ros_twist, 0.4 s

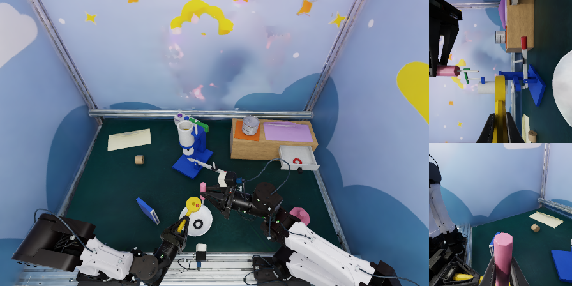R 167 -34 279, 29 96 -1, 95 -29 -13, 16. L 117 32 175, 90 -45 1, 1 0 -100, 13. Camera -131 -47 880, 63 -2 -77, -1 -100 2

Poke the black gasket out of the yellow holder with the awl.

right_twist: {linear: {x: 0.031, y: -0.114, z: 0.024}, angular: {x: 0.16, y: 0.42, z: -0.37}}
right_gripper: {position: 0.000}
left_twist: {linear: {x: 0.000, y: 0.000, z: 0.000}, angular: {x: 0.00, y: 0.00, z: 0.01}}
left_gripper: {position: 0.000}
